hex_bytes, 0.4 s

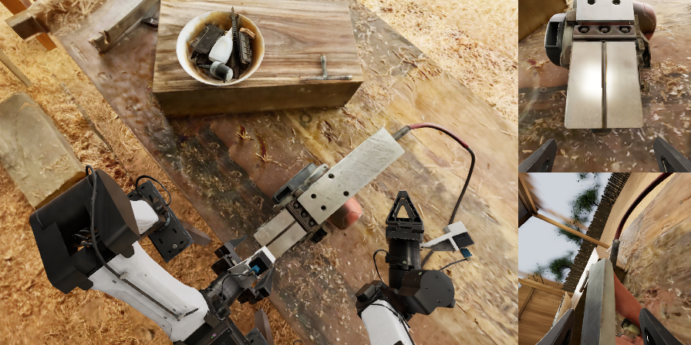R 322 587 122, 14 2 99, 43 90 -8, 60. L 10 666 11, 57 56 60, 65 14 -75, 93. Camera 748, 2 95 30, 100 -2 0

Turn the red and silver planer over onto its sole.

7BD7FC90384F7FA87B59A7FA7F580180880B80A043
